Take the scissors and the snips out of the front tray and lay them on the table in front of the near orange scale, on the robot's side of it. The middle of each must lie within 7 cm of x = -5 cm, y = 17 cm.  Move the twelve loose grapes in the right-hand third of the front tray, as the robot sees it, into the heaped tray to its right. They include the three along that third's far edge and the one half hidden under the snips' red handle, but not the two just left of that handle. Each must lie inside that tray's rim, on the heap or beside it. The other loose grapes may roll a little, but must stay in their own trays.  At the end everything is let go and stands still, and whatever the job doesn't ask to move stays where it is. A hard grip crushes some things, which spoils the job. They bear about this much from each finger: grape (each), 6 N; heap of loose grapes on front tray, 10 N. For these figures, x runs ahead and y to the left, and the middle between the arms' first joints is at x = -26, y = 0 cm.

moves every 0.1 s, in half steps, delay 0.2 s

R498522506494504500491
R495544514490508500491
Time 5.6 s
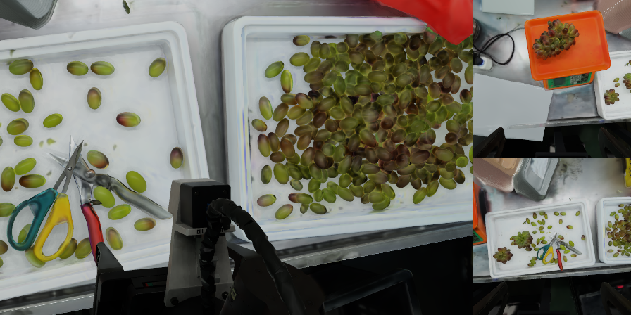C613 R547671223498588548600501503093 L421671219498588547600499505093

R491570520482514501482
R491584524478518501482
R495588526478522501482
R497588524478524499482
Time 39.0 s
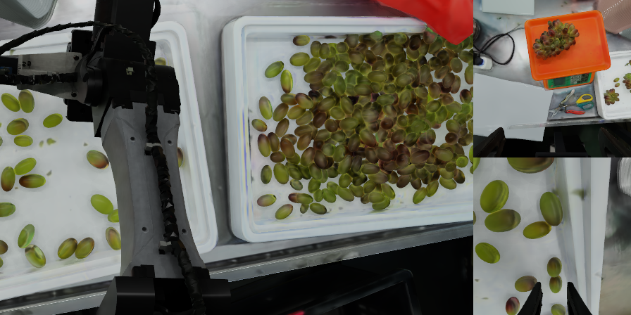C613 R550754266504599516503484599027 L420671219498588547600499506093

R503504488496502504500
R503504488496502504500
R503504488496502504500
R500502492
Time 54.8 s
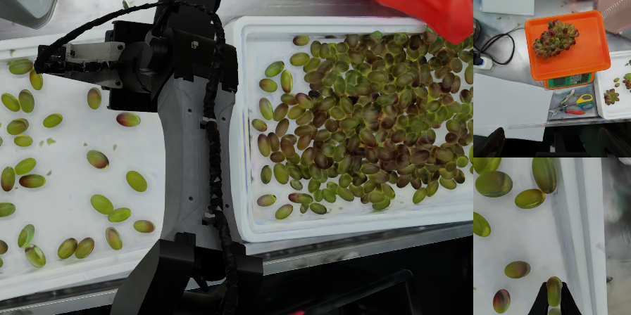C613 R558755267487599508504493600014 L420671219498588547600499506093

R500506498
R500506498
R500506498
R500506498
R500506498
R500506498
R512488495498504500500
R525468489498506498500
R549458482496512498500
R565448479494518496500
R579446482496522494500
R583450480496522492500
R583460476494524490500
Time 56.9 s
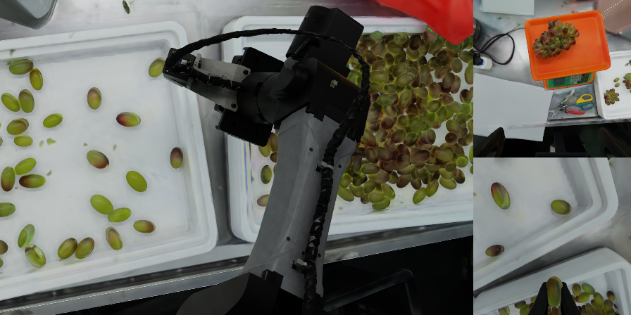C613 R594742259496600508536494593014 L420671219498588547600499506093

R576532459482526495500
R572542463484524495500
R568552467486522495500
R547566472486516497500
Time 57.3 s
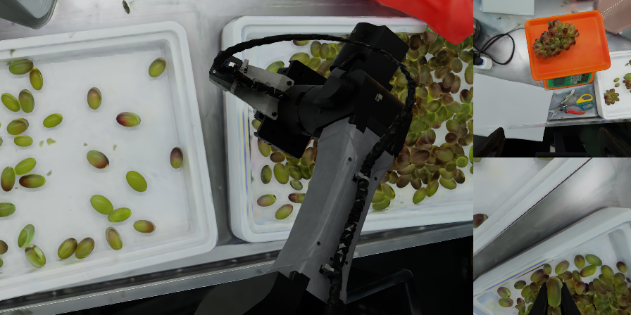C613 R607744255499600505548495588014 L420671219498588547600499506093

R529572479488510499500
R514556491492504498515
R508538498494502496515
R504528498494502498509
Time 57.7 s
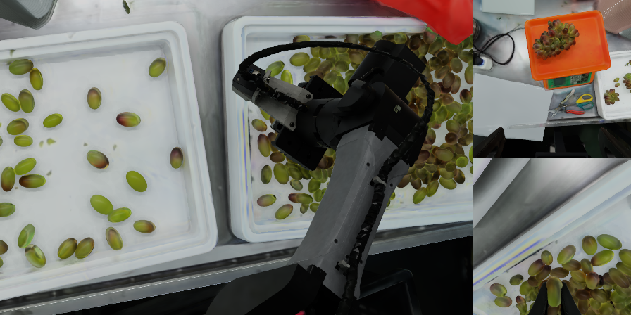C613 R614751251500600502553499585020 L420671219498588547600499506093

R500526496494502498500
R500526496492502500500
R500526494492502500500
R496500494494498500500
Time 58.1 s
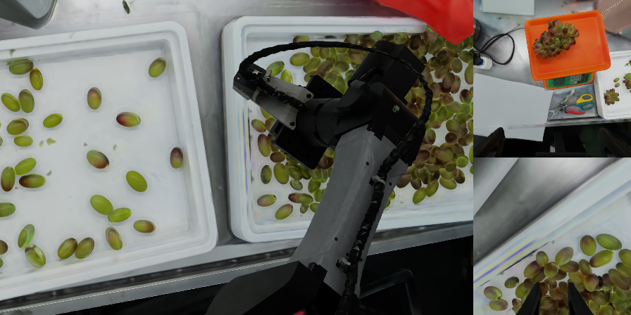C613 R615751252501600503554497584029 L420671219498588547600499506093

R494468498496494500500
R484432501498488500500
R476408503500482498500
R452416502498478500500
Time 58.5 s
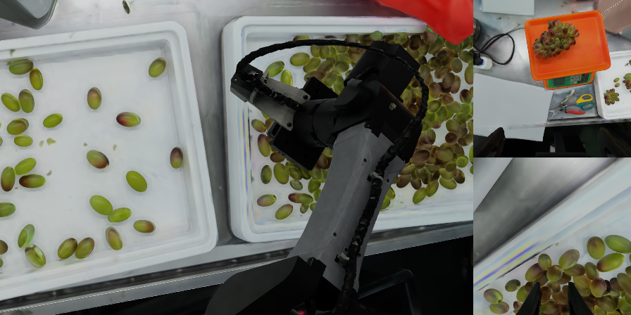C613 R615752251501600500554500584029 L420671219498588547600499506093

R434418499500476500500
R420426502502476498500
R410442500504474498500
R412456504506474496500
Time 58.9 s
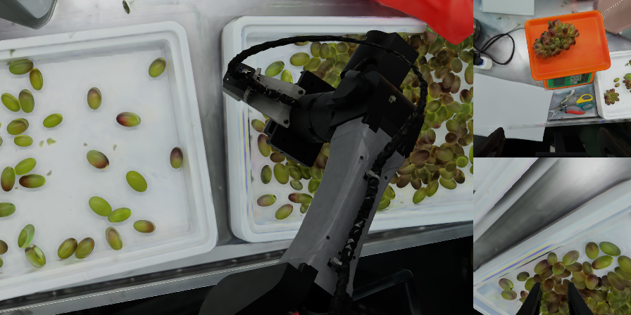C613 R606745251499600497546503589029 L420671219498588547600499506093

R415466510508476494500
R421468514510476494500
R421468516512478495500
R421472516512478495500
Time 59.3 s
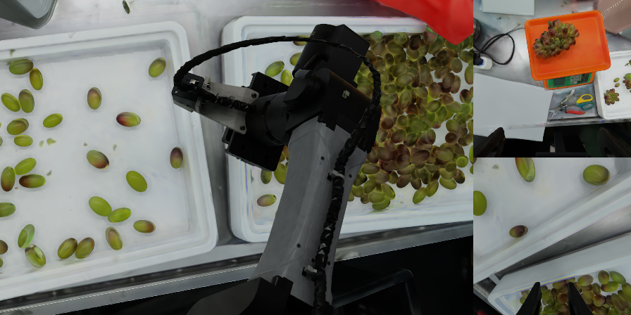C613 R591744249498600494535506594029 L420671219498588547600499506093

R421476516512478495500
R423488516512478495500
R429496515512480497500
R453492514512486497500
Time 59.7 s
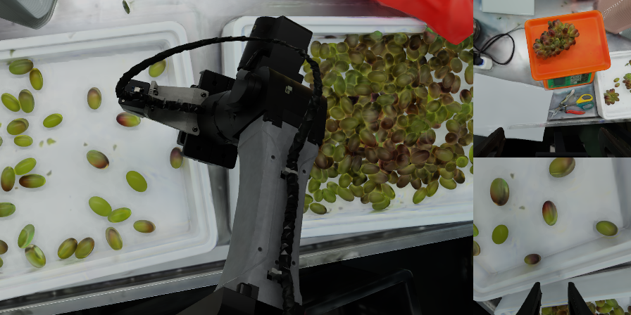C613 R578745250499600495525505597029 L420671219498588547600499506093

R471498517512490497500
R483500517512494497500
R483504515512494497500
R481504513510494496500
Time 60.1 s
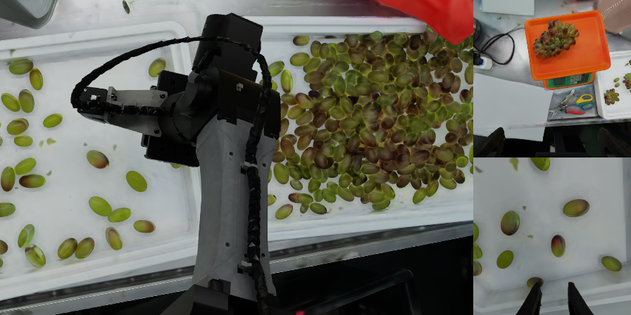C613 R570750250500600496517504598029 L420671219498588547600499506093

R483502511508494496500
R489498512508496498500
R492498510508496498500
R492502508506496498500
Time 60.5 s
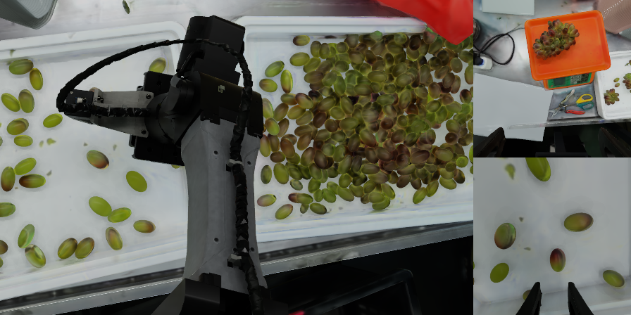C613 R568753251500600497515503599029 L420671219498588547600499506093

R488504505504496498500
R488504507504496498500
R490502506
R492500502
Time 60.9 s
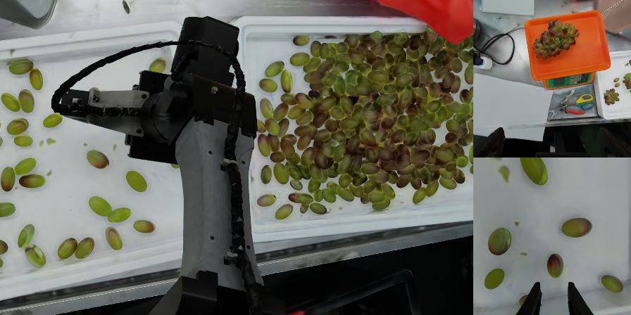C613 R567754251501600499514501599029 L420671219498588547600499506093

R496500500
R494500498
R494498498
R494498498
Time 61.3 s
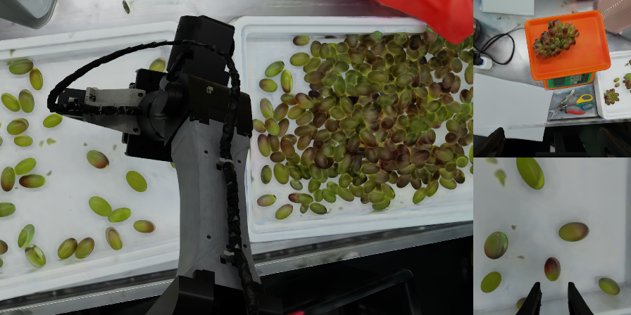C613 R566754252501600500514500599029 L420671219498588547600499506093

R496496500
R498496500
R500494500
R500494500
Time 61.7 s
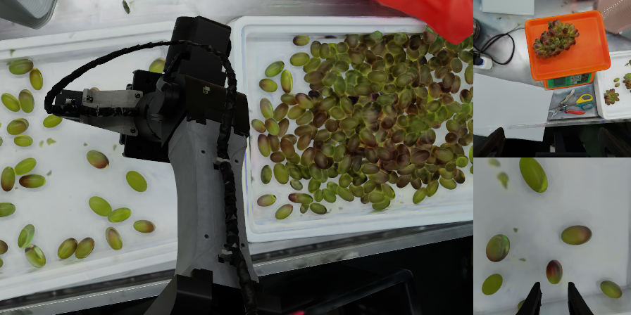C613 R566755251501600499513501599029 L420671219498588547600499506093

R500494502
R500494504
R500494502
R502494502
R502502504
R502510504
R502520504
R500530502
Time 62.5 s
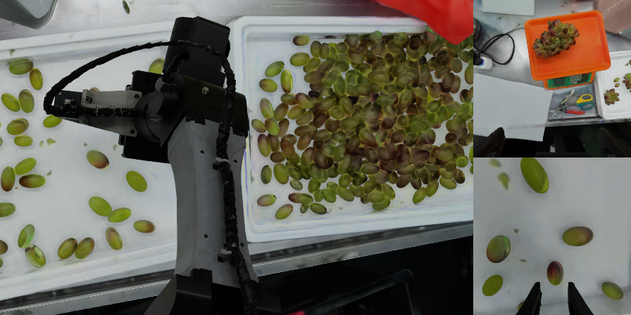C613 R566755251501600500513500599029 L420671219498588547600499506093

R500536500
R500540498
R500536496498500502495
R498532496496500502495
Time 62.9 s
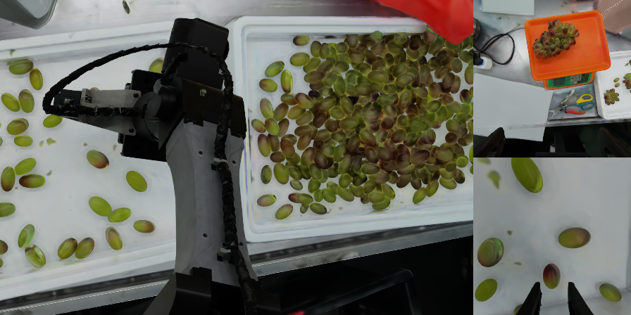C613 R566757252502600502513498599029 L420671219498588547600499506093

R498530494496500502495
R498528494494500502495
R498528492494500502495
R498528492494500504495
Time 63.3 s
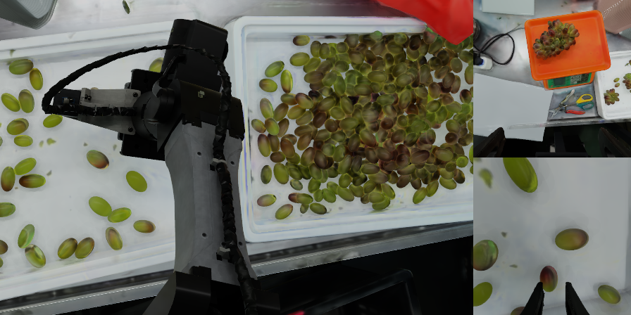C613 R566757253502600503513497599022 L420671219498588547600499506093

R498524492496500502495
R498520496
R498520498
R498520498
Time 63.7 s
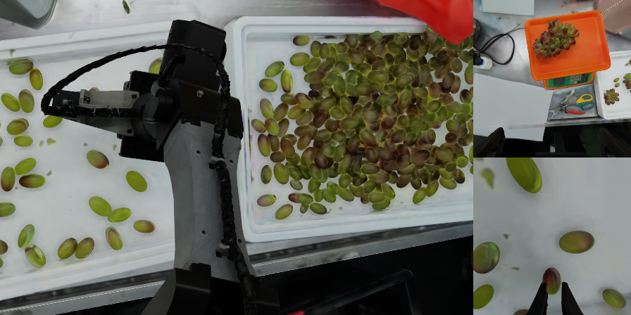C613 R566758252502600502513498599015 L420671219498588547600499506093

R500520498
R500518498
R498512498
R498504498
R500492498
R500480498
R500480498
R500480500
R500480500
R500480502
R500480502
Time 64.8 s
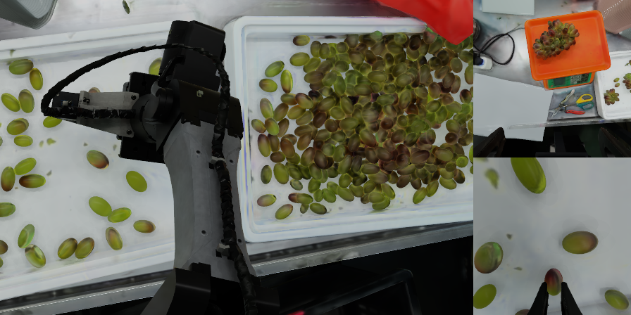C613 R566758251502600501513499599015 L420671219498588547600499506093

R500480502
R500482502
R500484504
R500486504
R502486506
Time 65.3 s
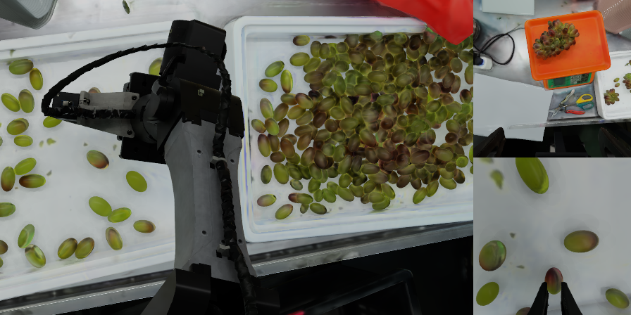C613 R566758251501600499513500599015 L420671219498588547600499506093

R502488506
R502488506
R502490504
R502492504
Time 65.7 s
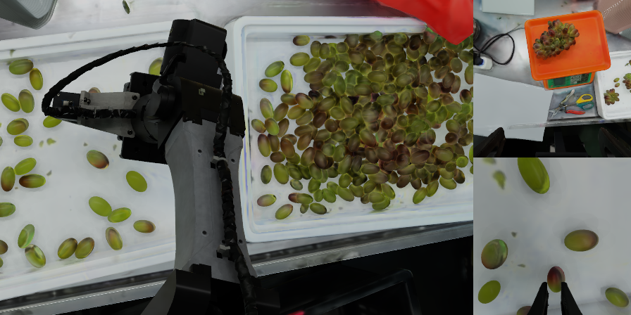C613 R566757251501600499513501599015 L420671219498588547600499506093

R500494504
hold
hold
hold
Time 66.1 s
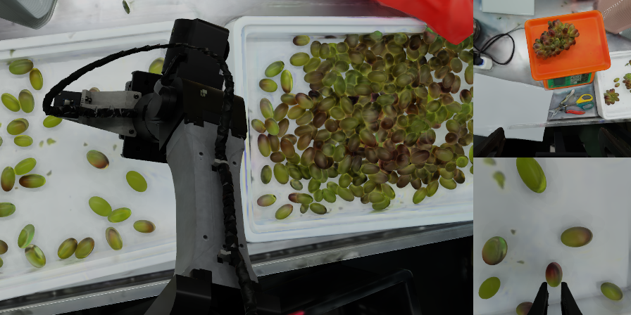C613 R566756251502600501513499599015 L420671219498588547600499506093

R500488500500500500514
R500476500500500500514
R500482500500500500508
R500494500
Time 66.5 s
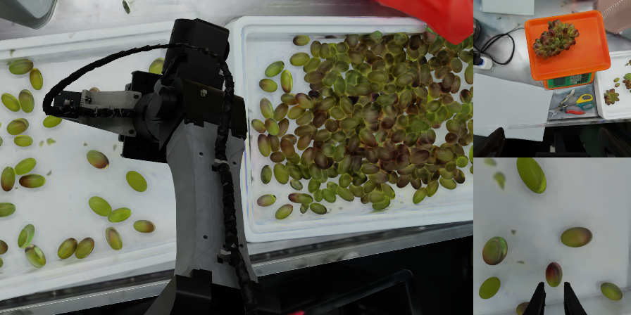C613 R566755251501600500513499599028 L420671219498588547600499506093

R500504498
R498508496
R498508496
R498508496
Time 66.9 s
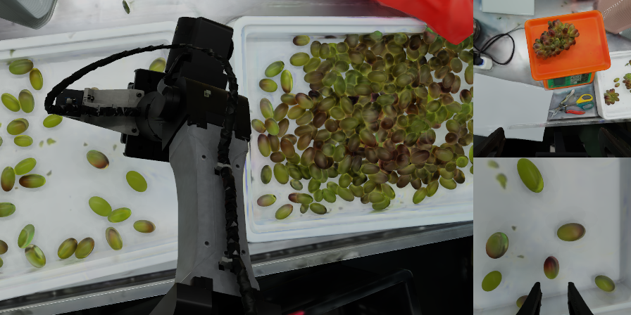C613 R566753252502600502513498599028 L420671219498588547600499506093

R498508496
R498508496
R498508496
R498508496
R498508496
R500508496
R500508496
R498506496
R498506496
R498516496
R500524496
R500534496
R500544496
R500546498
R500542498
R502528502500500502495
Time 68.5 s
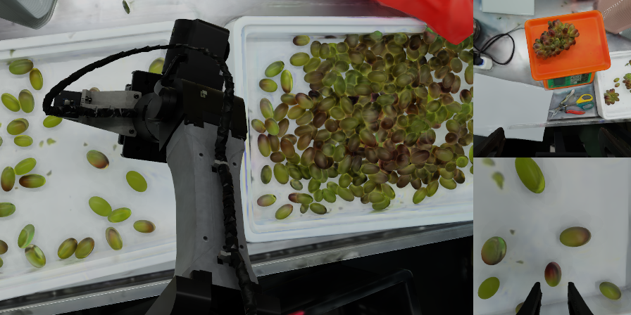C613 R566757251501600501513499599028 L420671219498588547600499506093

R502518502500500502495
R502514502500500502495
R500512502500500500495
R500510502500500500495
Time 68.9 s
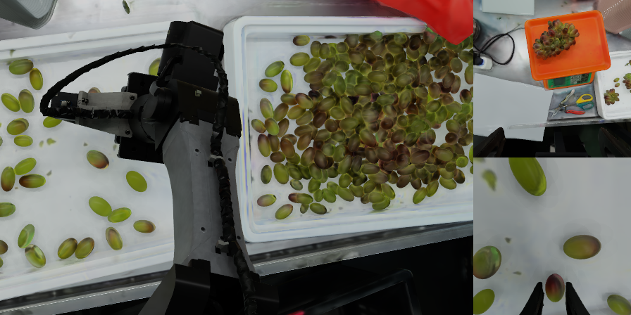C613 R565760251501600501513499599023 L420671219498588547600499506093

R502510502500500500495
R502510500498500500495
R500506500
hold
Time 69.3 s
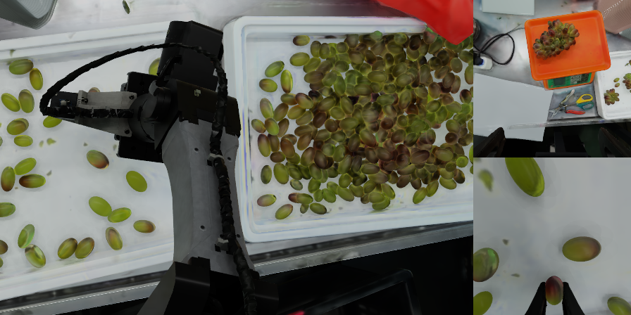C613 R565760252501600501513499599016 L420671219498588547600499506093

hold
hold
hold
R502492500
R502484500
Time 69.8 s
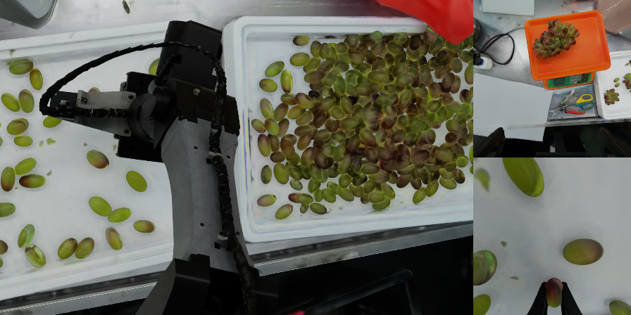C613 R565761252501600500513500599015 L420671219498588547600499506093

R502472500
R500462498
R500464498
R500468500
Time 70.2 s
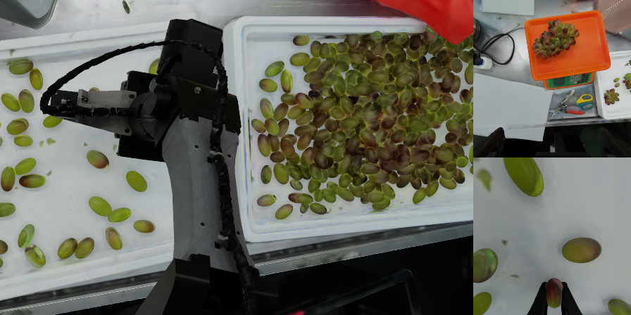C613 R565760252500600499513501599015 L420671219498588547600499506093

R502470502
R504470506
R504470506506500498500
R502470506506500498500
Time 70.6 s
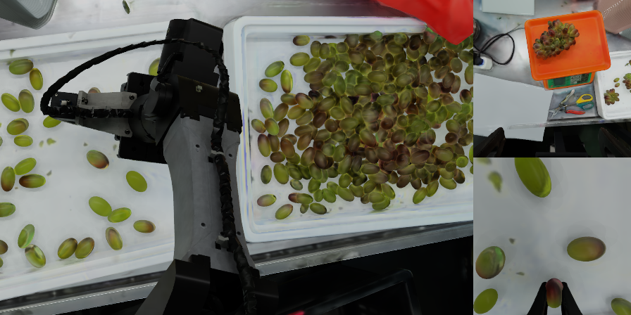C613 R565760251500600498513502599015 L420671219498588547600499506093

R502472508506500498500
R502474508506500498500
R502482506
R502492502
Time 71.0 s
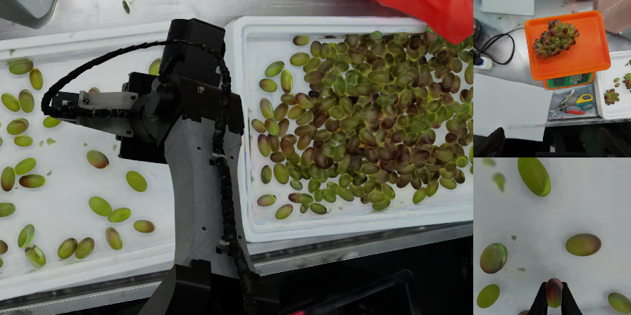C613 R565757251500600499513501599015 L420671219498588547600499506093

hold
hold
hold
R508482496500502500500
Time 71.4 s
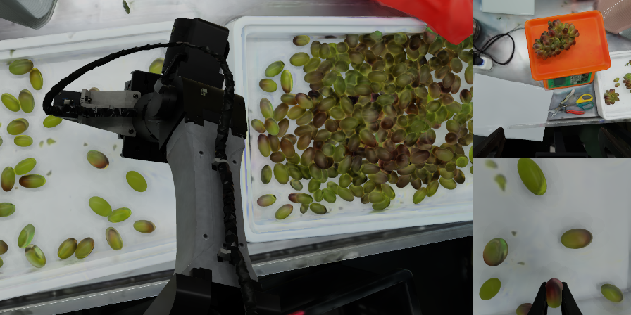C613 R565756251501600500513500599015 L420671219498588547600499506093

R518460495500506500500
R541448488500512500500
R561444485502518500500
R575460473500520500500
R578476468496522500500
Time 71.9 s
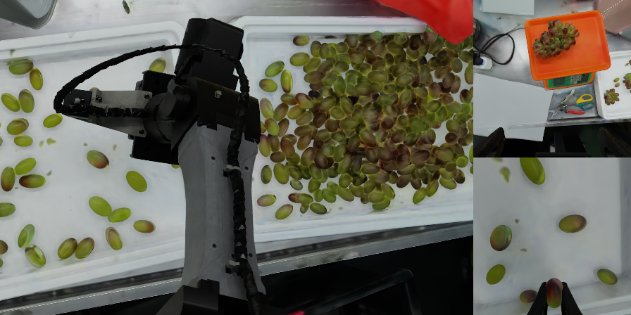C613 R570749251501600502518498598015 L420671219498588547600499506093

R576490465496520502500
R575494469496518502500
R577500470496518502500
R577504472496518502500
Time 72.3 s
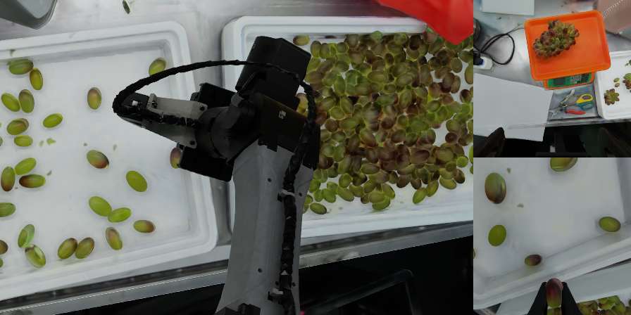C613 R584745246501600502531498595015 L420671219498588547600499506093

R575516469496518502500
R574528467494516504500
R572542465492516506500
R574550467490516506500
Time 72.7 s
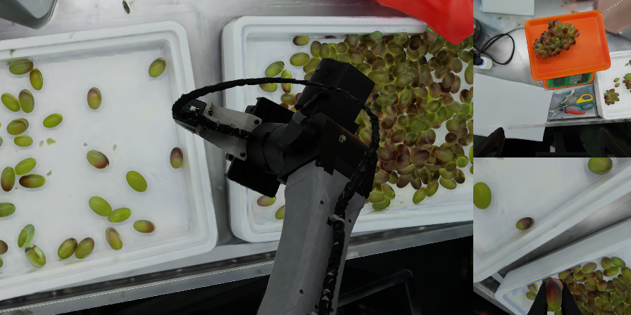C613 R598741243504600504542495590015 L420671219498588547600499506093

R570558467492516506500
R568564469492516506500
R547574474492510506500
R533580484494506506500
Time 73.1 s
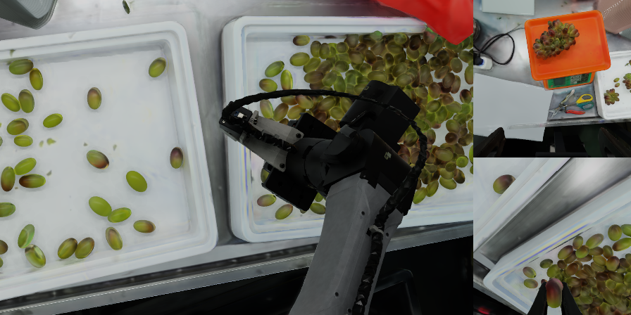C613 R611744238503600503552496585015 L420671219498588547600499506093

R512568491494500504510
R504552498496498502510
R500540500496496502506
R498538498
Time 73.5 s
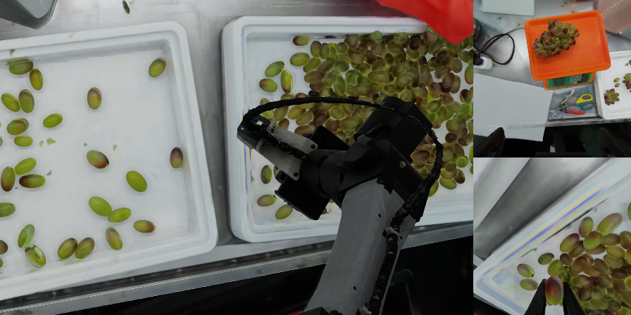C613 R615749236502600502555497583024 L420671219498588547600499506093

R498538498496498504500
R498538498496498504500
R494512496496496504500
R492480496496494502500
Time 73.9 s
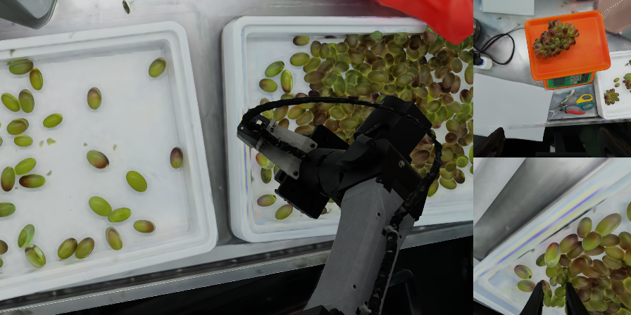C613 R615751236502600501555498584024 L420671219498588547600499506093

R482444493496490502500
R472422491494486502500
R451416484494484500500
R437412479494482498500
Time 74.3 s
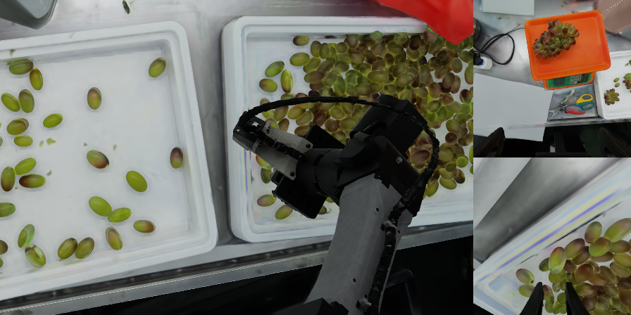C613 R614752235500600499553501585024 L420671219498588547600499506093

R423426472496482498500
R418450464494482500500
R416472458492484502500
R420480462492484500500
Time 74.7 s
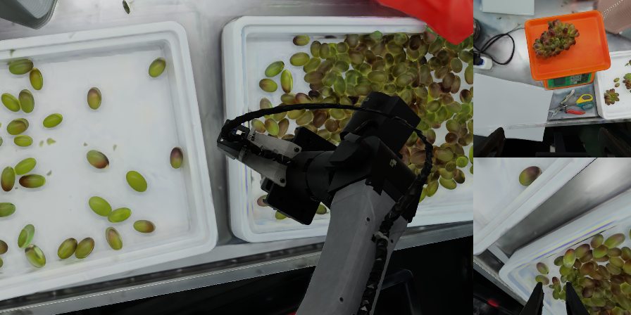C613 R603742233499600496544504590024 L420671219498588547600499506093

R425482469496484498500
R427480473498484496500
R431486473500484496500
R431492473500484496500
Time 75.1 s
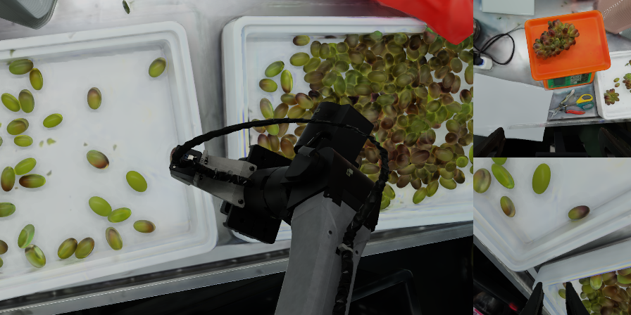C613 R589742226496599490536511593024 L420671219498588547600499506093

R435506473498484496500
R439514475498486496500
R463508484500490496500
R476514489502494496500
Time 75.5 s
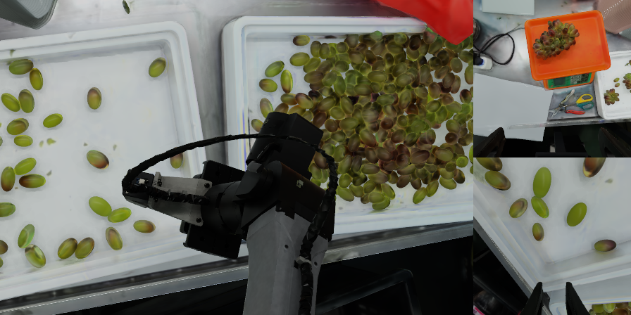C613 R577745221496599487527514595024 L420671219498588547600499506093

R490516494504498494500
R488522491504496494500
R488520493504496496500
R490514496504496496500
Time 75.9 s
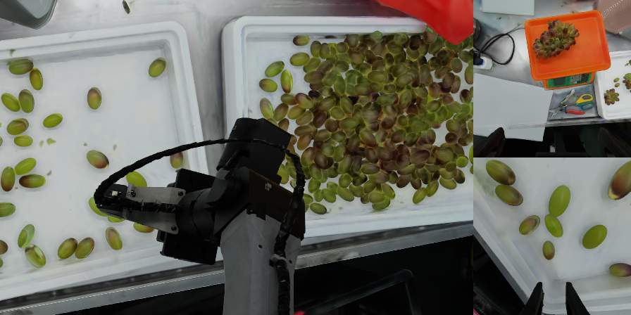C613 R574750219496599486524515596024 L420671219498588547600499506093

R494510498504498496500
R492510496
R490510494500496498500
R490512494
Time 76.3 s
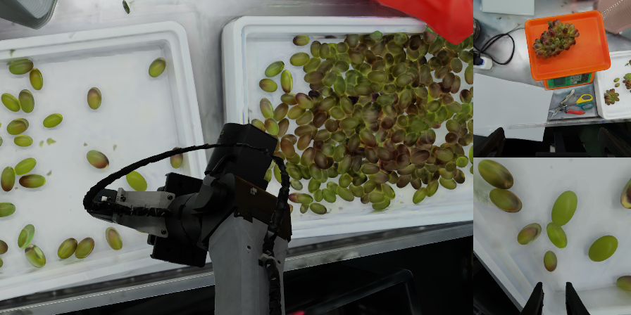C613 R573753219497599487523513596024 L420671219498588547600499506093

R488512491
R490512490
R492508490
R494504492
